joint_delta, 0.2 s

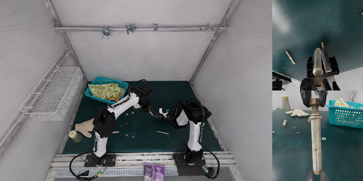R joints 9 123 30 76 -71 -20, 305 -90 59, 16 98 -10, 99 -15 7, 10. L joints -43 113 101 -59 16 -116, 302 -41 148, 4 -42 -91, 94 -28 17, 13. Camera -126 68 882, 65 -2 -76, -2 -100 1

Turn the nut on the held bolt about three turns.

R500500500500501500490 L497497490508488824487
